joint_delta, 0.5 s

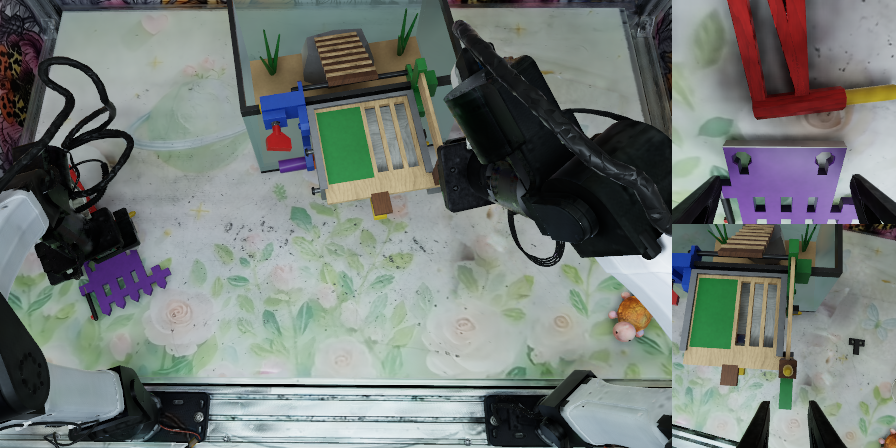R joints 40 83 101 -78 15 23, 271 -129 310, 54 13 -83, 23 -97 0, 28. L joints 18 90 51 -50 0 -10, 240 387 30, 1 1 -100, 48 -88 0, 93. Camera -1 3 844, 34 2 -94, 1 -100 -2

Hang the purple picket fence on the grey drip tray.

R500500500500500500501 L501501487510500506501
